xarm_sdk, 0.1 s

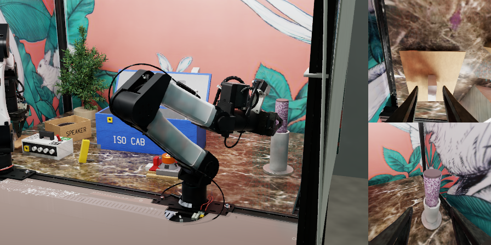R 271 -438 173, 89 -42 -18, -43 -90 0, 70. L 245 474 36, 1 0 -100, 19 -98 0, 47. Camera -973 -642 518, 90 34 -27, 35 -94 0
right.set_servo_cartesian([270.9, -437.6, 172.8, -178.9, -79.3, -26.7])
right.set_gripper_position(637)
left.set_servo_cartesian([245.4, 473.7, 36.4, 179.8, -0.6, 10.7])
left.set_gripper_position(427)

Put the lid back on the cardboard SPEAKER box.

right.set_servo_cartesian([270.9, -437.6, 172.9, -178.9, -79.4, -26.7])
right.set_gripper_position(640)
left.set_servo_cartesian([244.8, 471.9, 29.7, 179.4, 0.7, 9.8])
left.set_gripper_position(425)
